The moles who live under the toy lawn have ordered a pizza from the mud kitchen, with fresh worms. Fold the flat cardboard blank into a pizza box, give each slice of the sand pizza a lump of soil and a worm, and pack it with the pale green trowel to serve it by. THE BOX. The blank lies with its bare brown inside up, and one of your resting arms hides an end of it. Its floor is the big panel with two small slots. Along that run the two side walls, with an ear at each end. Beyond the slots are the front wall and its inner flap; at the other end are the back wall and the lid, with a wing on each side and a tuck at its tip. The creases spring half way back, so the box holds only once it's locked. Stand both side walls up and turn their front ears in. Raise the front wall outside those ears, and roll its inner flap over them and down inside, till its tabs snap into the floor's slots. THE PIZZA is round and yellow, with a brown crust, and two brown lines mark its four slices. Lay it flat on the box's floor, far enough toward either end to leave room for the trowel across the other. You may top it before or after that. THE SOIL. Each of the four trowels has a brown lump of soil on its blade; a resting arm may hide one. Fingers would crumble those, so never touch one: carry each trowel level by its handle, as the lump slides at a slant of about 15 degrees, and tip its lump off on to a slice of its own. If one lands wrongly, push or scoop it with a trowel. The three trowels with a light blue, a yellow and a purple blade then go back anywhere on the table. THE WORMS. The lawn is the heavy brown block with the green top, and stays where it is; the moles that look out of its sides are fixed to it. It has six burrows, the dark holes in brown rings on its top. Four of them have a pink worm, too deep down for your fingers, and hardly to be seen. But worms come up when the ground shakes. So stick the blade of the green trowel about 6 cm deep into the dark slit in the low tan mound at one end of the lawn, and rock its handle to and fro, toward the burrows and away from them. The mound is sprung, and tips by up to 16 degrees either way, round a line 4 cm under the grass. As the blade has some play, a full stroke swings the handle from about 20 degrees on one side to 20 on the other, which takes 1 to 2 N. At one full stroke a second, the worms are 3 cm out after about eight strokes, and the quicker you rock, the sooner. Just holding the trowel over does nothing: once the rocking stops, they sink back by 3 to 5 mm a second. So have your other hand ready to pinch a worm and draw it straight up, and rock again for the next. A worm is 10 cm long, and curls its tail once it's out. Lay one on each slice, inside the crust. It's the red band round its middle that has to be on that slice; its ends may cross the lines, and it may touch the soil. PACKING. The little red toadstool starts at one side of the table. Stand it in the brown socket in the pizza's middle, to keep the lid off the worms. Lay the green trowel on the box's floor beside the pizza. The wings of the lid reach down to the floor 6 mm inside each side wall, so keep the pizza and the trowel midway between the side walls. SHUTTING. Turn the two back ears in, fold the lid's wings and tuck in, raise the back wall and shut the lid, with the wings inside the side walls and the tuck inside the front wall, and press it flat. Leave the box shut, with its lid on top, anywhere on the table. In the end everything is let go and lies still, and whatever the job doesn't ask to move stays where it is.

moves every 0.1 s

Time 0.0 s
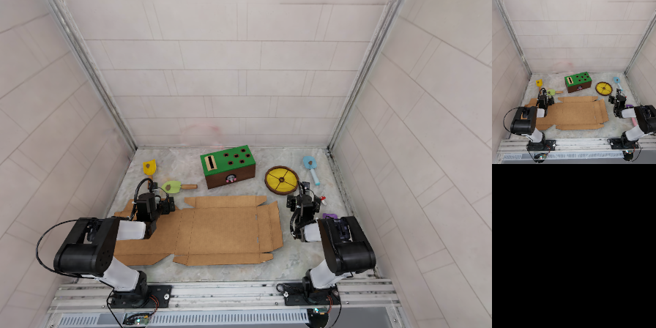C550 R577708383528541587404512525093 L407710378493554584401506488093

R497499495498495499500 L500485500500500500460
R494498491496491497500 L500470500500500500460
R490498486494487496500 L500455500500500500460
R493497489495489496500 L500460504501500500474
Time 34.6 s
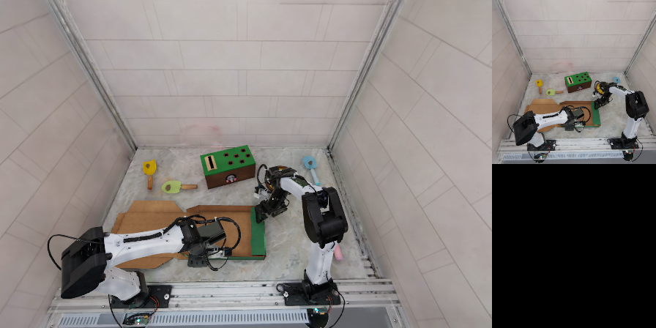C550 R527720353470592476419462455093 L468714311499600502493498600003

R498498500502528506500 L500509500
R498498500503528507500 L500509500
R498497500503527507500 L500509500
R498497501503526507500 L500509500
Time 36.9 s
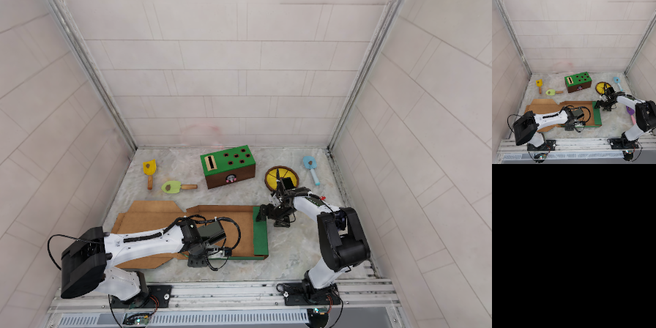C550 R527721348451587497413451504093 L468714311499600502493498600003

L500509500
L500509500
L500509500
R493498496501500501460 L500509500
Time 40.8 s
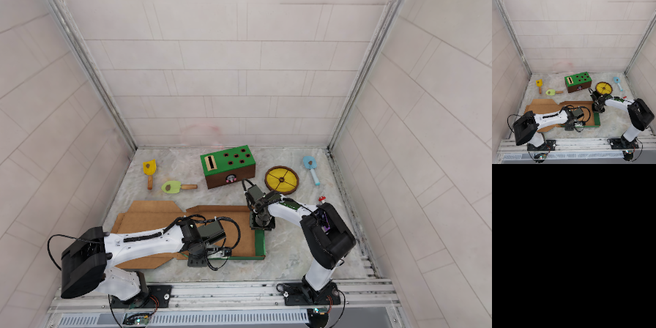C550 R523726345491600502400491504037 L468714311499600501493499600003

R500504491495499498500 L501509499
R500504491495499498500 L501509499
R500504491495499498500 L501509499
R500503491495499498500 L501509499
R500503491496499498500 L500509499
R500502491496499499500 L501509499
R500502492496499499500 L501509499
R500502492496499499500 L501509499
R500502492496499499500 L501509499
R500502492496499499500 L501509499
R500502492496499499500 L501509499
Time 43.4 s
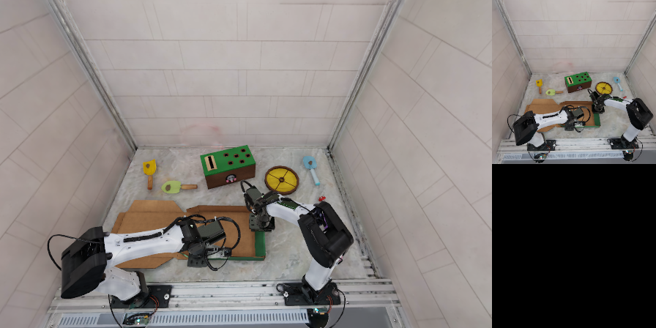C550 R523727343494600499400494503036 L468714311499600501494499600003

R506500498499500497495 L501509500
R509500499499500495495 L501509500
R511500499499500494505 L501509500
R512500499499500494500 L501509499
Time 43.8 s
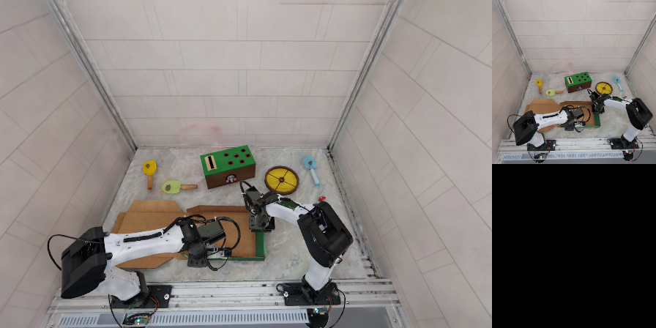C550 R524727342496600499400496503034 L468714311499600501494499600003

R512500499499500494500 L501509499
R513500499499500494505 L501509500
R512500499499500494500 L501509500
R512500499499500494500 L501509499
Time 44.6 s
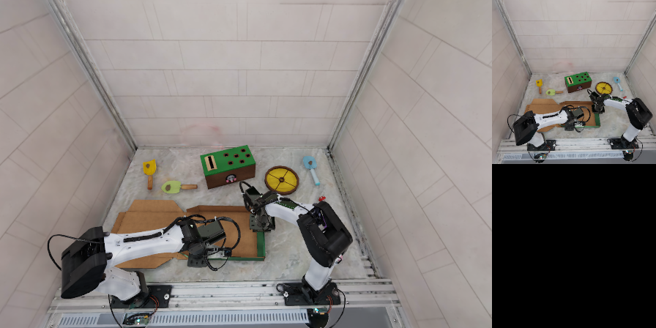C550 R525727342498600499400498502027 L468714311499600501494499600003

R510500499499501496500 L501509500
R509500499499501497500 L501509500
R508500500499501497505 L501509500
R508500500499501497500 L501509500
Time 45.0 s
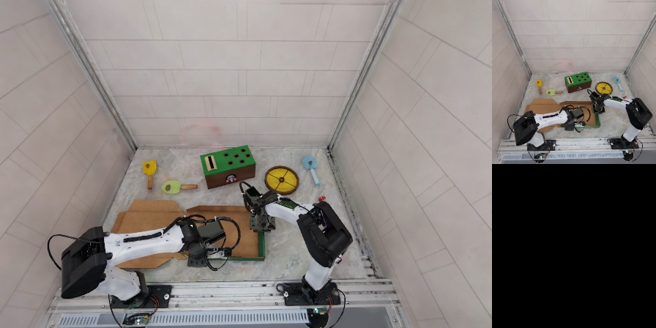C550 R525727342500600499400500502022 L468714311499600501494499600003

R508501500499501497505 L501509499
R507501500499501498505 L501509499
R506501500 L501509500
R505501500499501499505 L501509500
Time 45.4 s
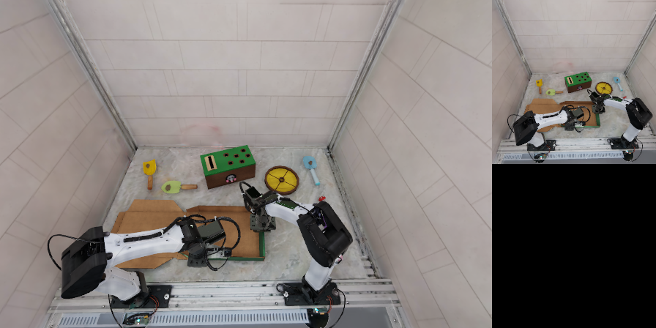C550 R526727342501600500400501502018 L468714311499600501494499600003

R505501500 L501510499
R505501500499501499505 L501509500
R504501500 L501509500
R504501500 L501509499
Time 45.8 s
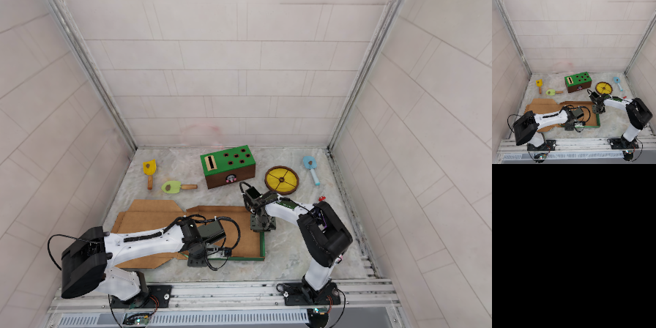C550 R526727342501600500400501502016 L468714311499600500494500600003

R504501500499501500505 L501509499
R504501500 L501510499
R503501500 L501509500
R503501500 L501509500
R503501500 L501509499
R503501500 L501509499
R503501500 L501510499
R503501499 L501509500
R502501499 L501509499
R502501499 L501509500
R502501498 L501509500
R501501499 L501509499
R501501498 L501509499
R501501498 L501509500
R501501499 L501509500
R501501499499500500505 L501509499
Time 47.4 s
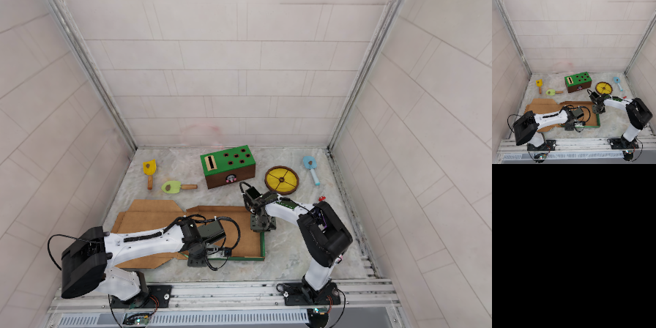C550 R526727342502600500400502502014 L468714311499600500494500600003

R501501498 L501509499
R502501499499501500490 L501509499
L501509499
L501509500
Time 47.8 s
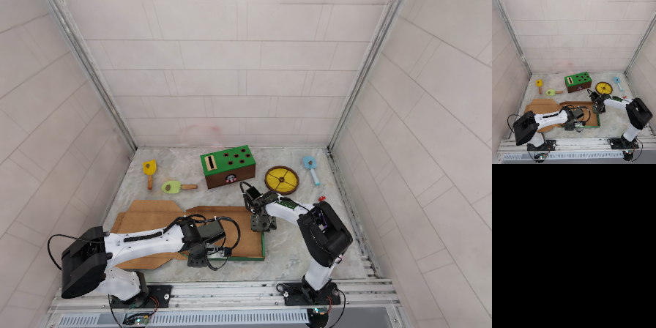C550 R527727342502600500400502503008 L468714311499600500494500600003

L501509500
L501509500
R499501499499501501506 L501509500
L501509500
L501509500
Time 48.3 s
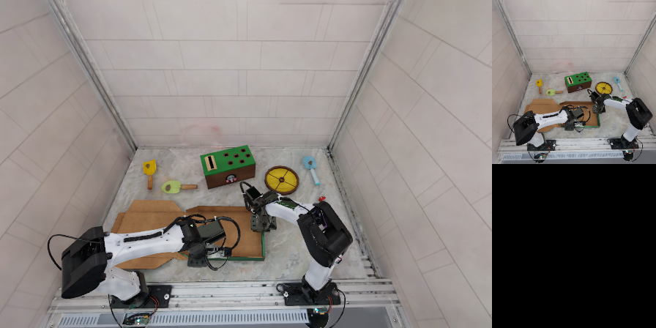C550 R527727342502600499400502503008 L468714311499600500494500600003

L501509500
L501509500
L501509500
L501509500
L501509500
L501509500
L501509500
L501509500
L501509500
R500500499 L501504500500498500540
R500500500 L501499500500498500540
R500498504 L495496502499498499540
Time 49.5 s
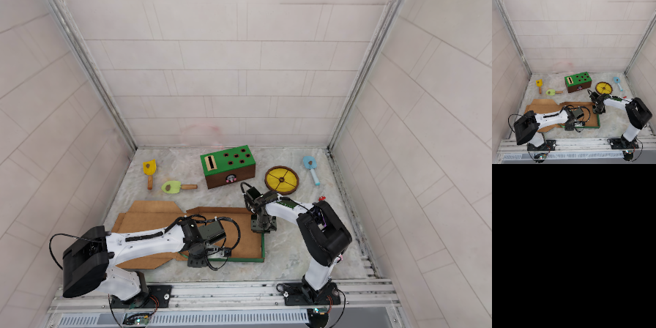C550 R527727341501600496400501504008 L467715311497600500493500600045

R500497505503499499500 L490493504499499498540
R501497506503498499500 L480494507499500498540
R501497505503498499500 L471496509499501497525
R501498505503498499500 L465499508498502498509
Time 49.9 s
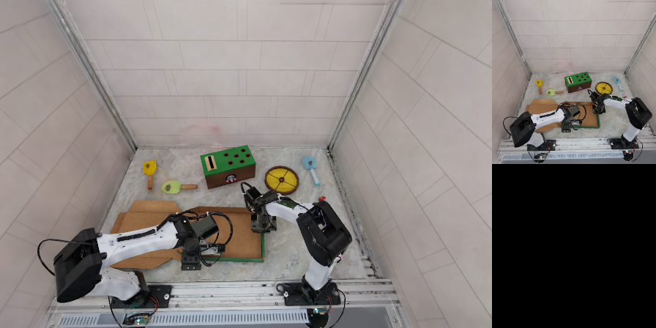C550 R527727341501600496400501504008 L459714313497600499490501599091

R501498505503499499500 L464501508497503498500
R501498506503499499500 L469501509497505497500
R501498505503498499500 L473501510497506496500
R501498505503498499500 L486501518498506496500
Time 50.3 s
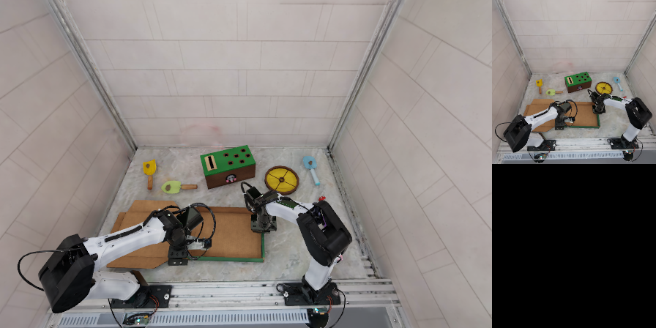C550 R527727341500600496400501504008 L447715318495600496489503599092

R501498505503498499500 L497500525499506496500
R501498506503498499500 L507499532499505495500
R501498505503498498500 L515497540501504494500
R501498505503498498500 L519493543502504493500
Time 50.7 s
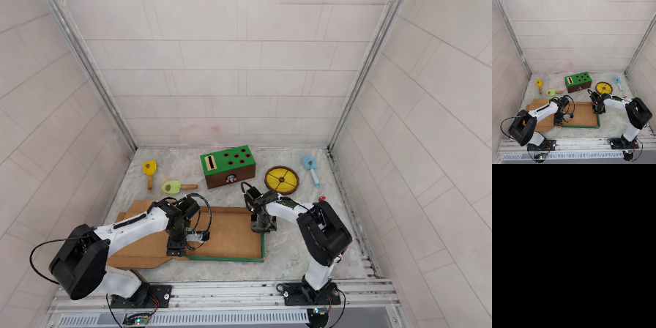C550 R527727341500600496400500504008 L445716325493600493491507599092

R501498505503498498500 L519492542503503494500
R501498505504498498500 L513482540503502494500
R501498505504498498500 L506472537503502494500
R501498506503498498500 L500467536502501495500
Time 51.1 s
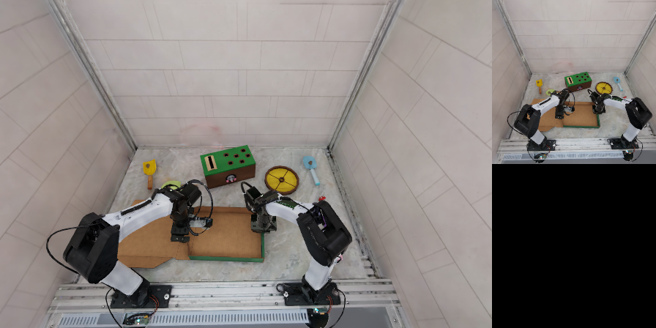C550 R527727341500600496400500504008 L447711338496600496492504600092

R502498506503499498500 L498469534500502496500
R502498506503499498500 L499481540498502497500
R501498506503498498500 L501491547497503498500
R501498505503498498500 L504503546498503498500
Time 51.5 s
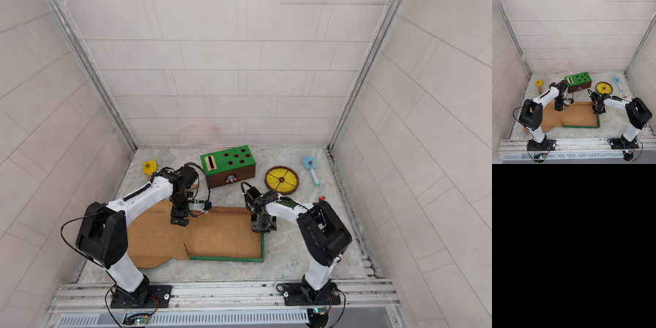C550 R527727341500600496400500504008 L446705353496600496492504600092

R501498505503498498500 L505510540499503497500
R501498505503498498500 L505522521499502497500
R501498506503498498500 L506529511500501496500
R501498506503498498500 L507524496502501496500
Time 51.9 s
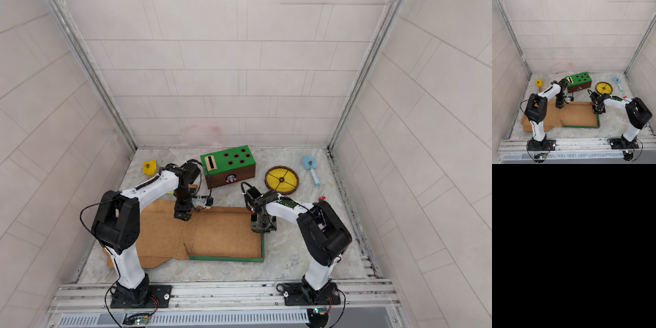C550 R527727341500600495400500504008 L445712358495600493493507600092

R502498506503498498500 L507517483502501496500
R501498506504498499500 L510507475503501495500
R501498506504498499500 L514494475505500494500
R501498505503498498500 L517488476507499494500
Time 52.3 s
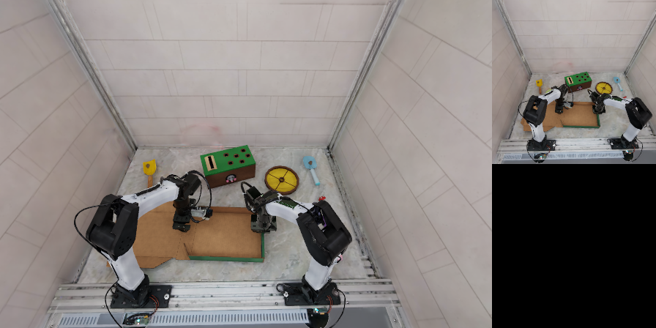C550 R527727341500600495400501504008 L445717348494599491495509599092

R501498506504498498500 L517490474506498494500
R502498506504499499500 L510486476504498495500
R502498506504499499500 L503478481503498495500
R502498506504499499500 L496467489502497495500
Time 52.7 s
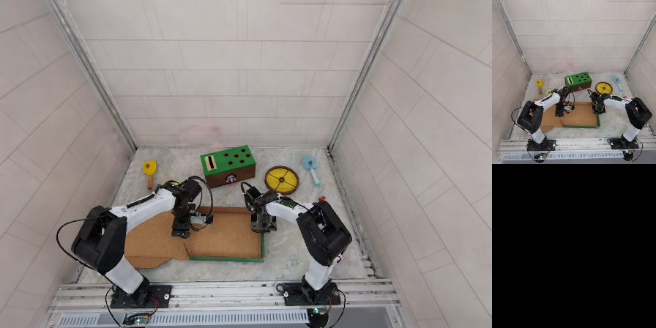C550 R527727341500600495400501504008 L447712341495600495495505600092

R501498505504498499500 L490460490501498496500
R501498505503498499500 L483461497500494496500
R501498505503499499500 L480462507501489496500
R507498504504499499500 L475472522503480495500
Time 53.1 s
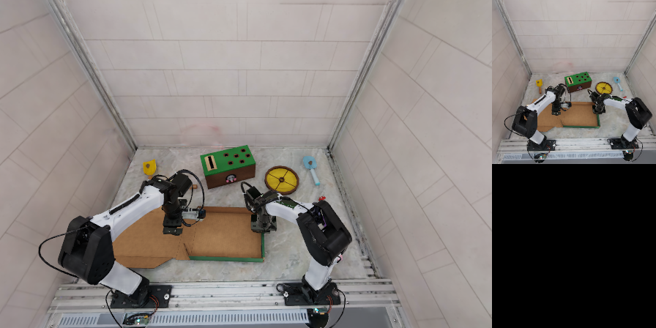C550 R527727341500600495400501504008 L440702341496600495487504599092

R513498503504499499500 L472482532504473495500
R523498501503500499500 L470488540506467494500
R531498499503501498500 L471492544506465494500
R537499498503502497500 L472494547507464494500
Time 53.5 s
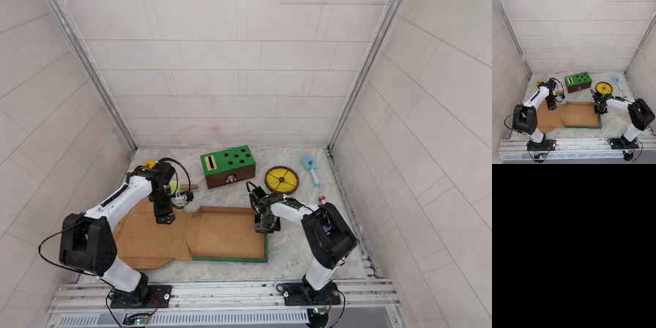C550 R531727340498600495400498504008 L427699353498600498456501590092

R539499498504502496500 L472493551508463493500
R529499499504501495500 L472493553509462493500
R520499501504500495500 L471492554510461493500
R512499503504500495500 L471492554510461493500
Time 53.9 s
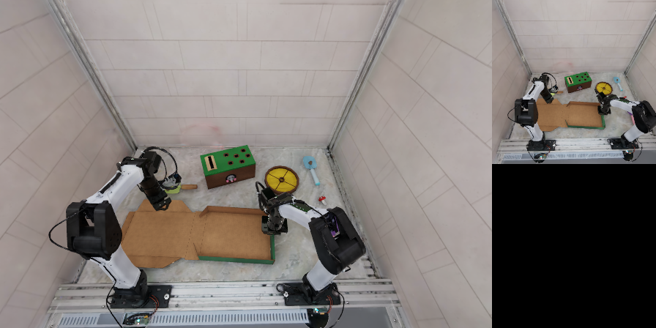C550 R536727339497600495400497506008 L415698368500600503426498567092

R511499503504500495500 L470492555511461493500
R511499503504500495500 L469492555511461493500
R511499503504500495500 L468493554511461493500
R511499503504500495500 L468493554511460493500
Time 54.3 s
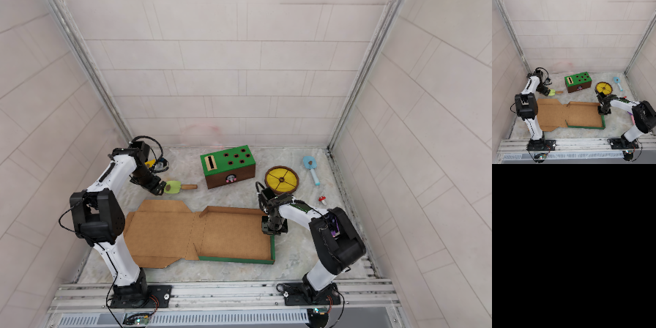C550 R537727339497600495400497506008 L402697383500599510406497534092

R510499503503500495500 L468493554510460493500
R508498504503500496500 L467492553510460493500
R505498504502500497500 L466493551510460493500
R504498504502500498500 L467495546509461493500
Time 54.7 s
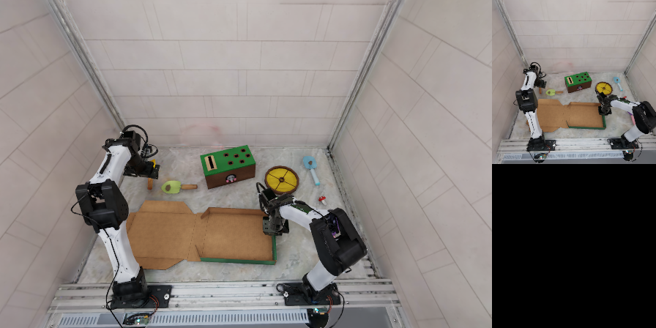C550 R538727338499600496400500505008 L390695400499598519400499496092

R504498504502500498500 L467497543508462493500
R503498504 L478511529506472495500
R503498504 L487524517504482496500
R503498504502501498500 L496534506502490497500
